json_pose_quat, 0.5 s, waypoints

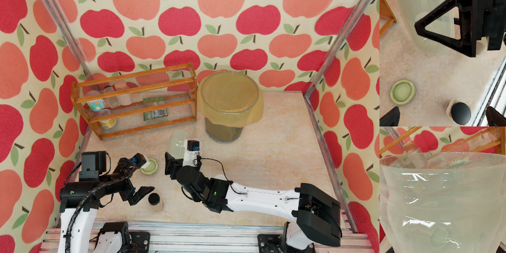R 261 100 217, 85 44 -29, 30 -85 -43, 78. L 170 208 223, 42 -61 -67, -83 -56 -1, 95. Camera -97 33 919, 57 3 -82, 2 -100 -2
{"right": {"position": [0.261, 0.100, 0.217], "rotation": [0.272, -0.802, -0.007, -0.532], "gripper": 0.078}, "left": {"position": [0.170, 0.208, 0.223], "rotation": [0.186, 0.806, -0.429, 0.361], "gripper": 0.095}}

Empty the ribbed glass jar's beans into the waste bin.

{"right": {"position": [0.256, 0.094, 0.162], "rotation": [0.148, -0.740, -0.031, -0.656], "gripper": 0.061}, "left": {"position": [0.171, 0.208, 0.225], "rotation": [0.189, 0.806, -0.431, 0.358], "gripper": 0.096}}
